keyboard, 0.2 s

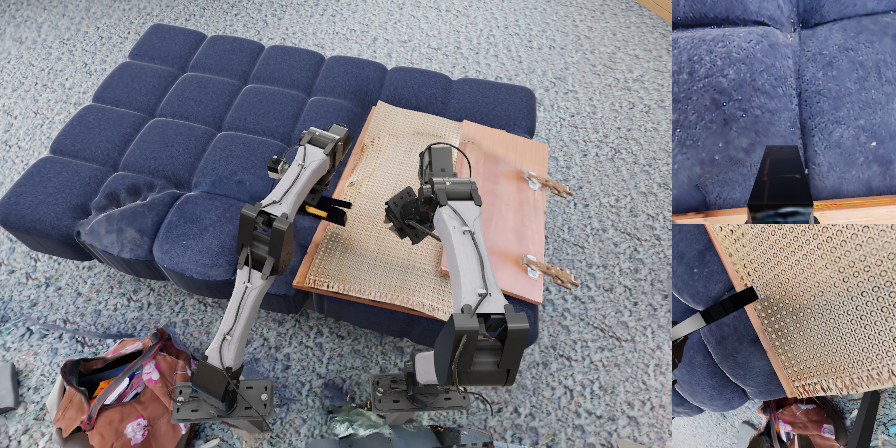R 130 741 471, -34 87 34, 57 48 -67, 15. L -76 865 626, -33 93 17, 36 -5 93, 22. Camera 963, 1 85 53, 100 -1 0

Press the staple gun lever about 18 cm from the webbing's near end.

L> a42 f14 w25 k1 e2 j1 x22
